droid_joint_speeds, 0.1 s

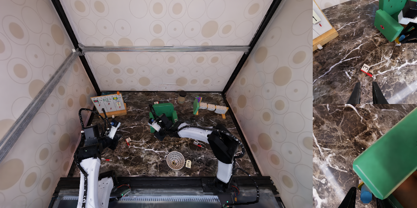R joints 48 110 71 -18 -2 -5, 303 53 52, 32 43 -84, 81 -59 1, 29. L joints 14 43 40 -49 30 34, 223 277 179, 65 -35 -67, -48 -88 -1, 20. Camera -123 63 884, 64 -1 -77, -1 -100 1

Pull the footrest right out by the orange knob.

[-0.01, -0.39, 0.13, -0.70, 0.14, 0.29, 0.69, 0.00, 0.00, 0.00, 0.00, 0.00, 0.00, 0.79]
